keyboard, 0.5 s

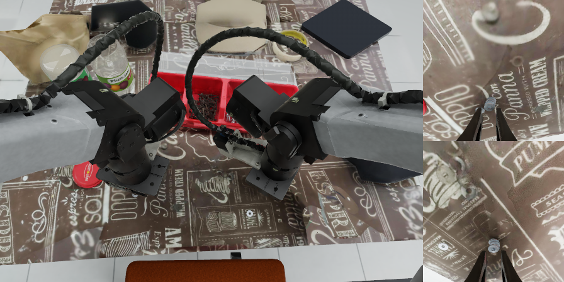R 117 531 169, 0 100 0, 53 0 85, 18. L -114 532 160, -1 100 -1, 96 1 -30, 18. Camera 559, 2 90 43, 100 -2 0

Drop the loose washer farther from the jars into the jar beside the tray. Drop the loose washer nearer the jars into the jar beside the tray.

R> a9 r10 s18 z6 L> a8 r10 s3 e6 z10
